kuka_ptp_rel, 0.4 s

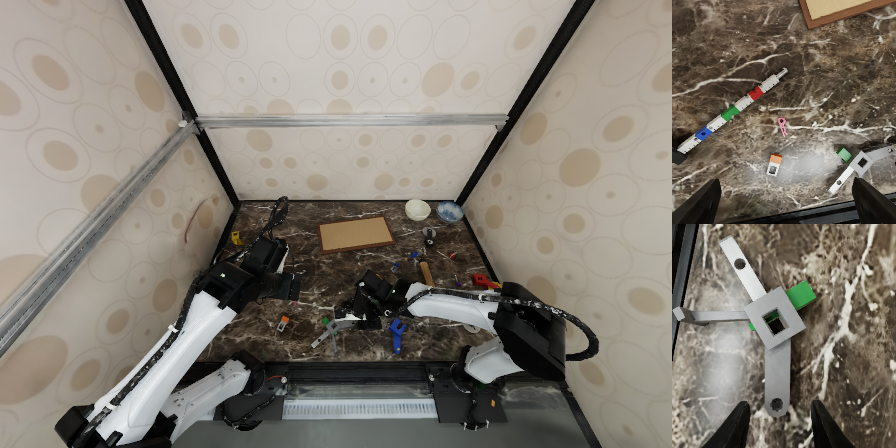R joints 54 93 49 -24 -18 -41, 155 2 48, -5 48 -88, 99 14 2, 42. L joints -28 59 61 -68 -7 -17, 211 217 209, 42 -10 -90, -17 -99 3, 95. Camera -55 64 799, 63 -1 -77, -1 -100 0

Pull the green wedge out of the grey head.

R: PTP_REL {A1 0.84, A2 1.47, A3 0.36, A4 1.26, A5 0.37, A6 1.31}
R: GRIP(41.7)
